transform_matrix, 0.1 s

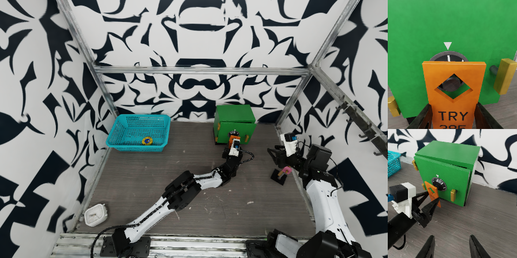R 360 -336 253, 81 39 -43, 42 -91 -2, 42. L 480 -195 117, 98 -21 -1, -21 -98 -1, 51. Camera -60 27 873, 65 0 -76, 2 -100 1
right matrix: 0.399 0.424 0.813 0.360 0.171 -0.906 0.388 -0.336 0.901 -0.016 -0.434 0.253; gripper: 0.042
left matrix: 0.006 -0.212 0.977 0.480 -0.015 -0.977 -0.212 -0.195 1.000 -0.014 -0.009 0.117; gripper: 0.051

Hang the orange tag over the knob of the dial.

right matrix: 0.400 0.423 0.813 0.359 0.170 -0.906 0.388 -0.336 0.901 -0.017 -0.435 0.252
left matrix: 0.006 -0.205 0.979 0.487 -0.009 -0.979 -0.205 -0.198 1.000 -0.008 -0.008 0.109; gripper: 0.044
